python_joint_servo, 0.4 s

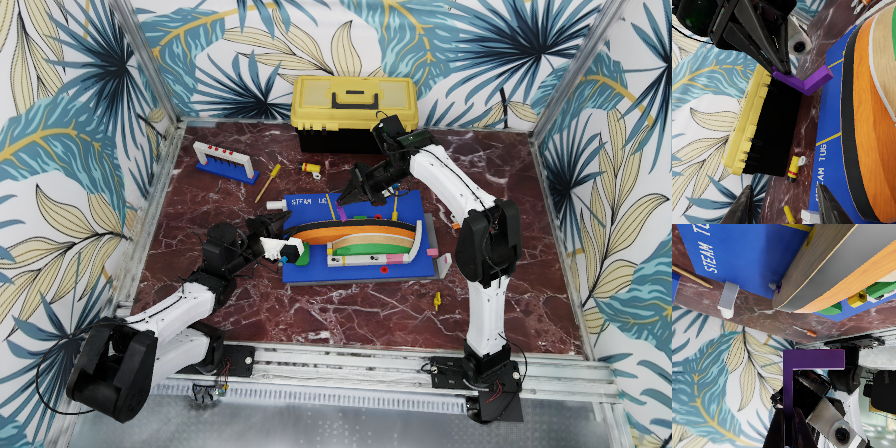R joints 28 118 108 -64 -49 94, 338 18 184, -21 75 -62, -89 -41 -20, 5. L joints -18 57 13 34 24 68, 282 137 170, 72 -67 -17, -42 -23 -88, 41. Camera -179 10 979, 50 2 -87, 5 -100 1
right.servo_j([0.483, 2.062, 1.885, -1.116, -0.847, 1.643])
right.gripper.move(0.005)
left.servo_j([-0.316, 0.995, 0.230, 0.591, 0.420, 1.179])
left.gripper.move(0.041)

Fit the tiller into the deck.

right.servo_j([0.503, 1.995, 1.847, -1.091, -1.008, 1.760])
right.gripper.move(0.000)
left.servo_j([-0.288, 1.299, 0.228, 1.076, 0.781, 1.634])
left.gripper.move(0.040)
